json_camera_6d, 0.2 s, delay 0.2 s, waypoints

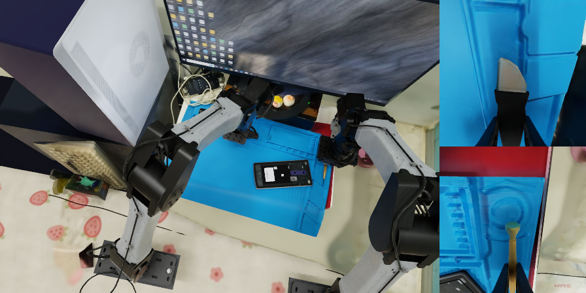R 313 43 835, 0 38 92, 96 24 -10, 9. L 56 -51 872, 5 13 99, 30 -95 11, 29. Camera 807, 0 -38 -93
{"right": {"position": [0.313, 0.043, 0.835], "rotation": [0.265, -0.891, 0.369, 0.964, 0.244, -0.103], "gripper": 0.009}, "left": {"position": [0.056, -0.051, 0.872], "rotation": [-0.953, -0.292, 0.082, 0.300, -0.948, 0.108], "gripper": 0.029}}

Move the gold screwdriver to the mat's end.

{"right": {"position": [0.312, 0.043, 0.836], "rotation": [0.253, -0.892, 0.374, 0.967, 0.233, -0.098], "gripper": 0.026}, "left": {"position": [0.056, -0.055, 0.869], "rotation": [-0.952, -0.294, 0.078, 0.301, -0.948, 0.102], "gripper": 0.071}}
